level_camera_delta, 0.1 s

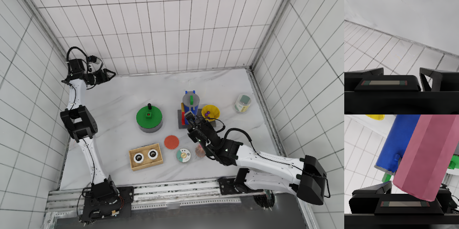R 84 726 391, -28 37 89, -82 39 -42, 37. L -367 777 714, 57 52 64, -79 56 24, 67. Camera 933, -2 86 50, 100 2 0

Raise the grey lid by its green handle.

R507496489500502500499 L568446477524522496499
